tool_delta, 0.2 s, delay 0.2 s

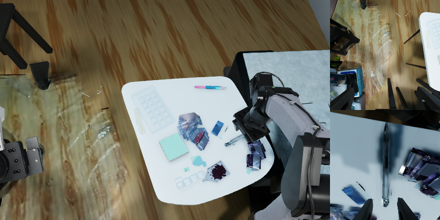R 262 762 296, -4 100 2, 49 3 -87, 37. L -308 492 142, -12 88 47, 97 0 23, 92. Camera 816, 0 89 45, 100 0 0

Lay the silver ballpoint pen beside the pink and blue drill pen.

R503499498502502501499 L500500500
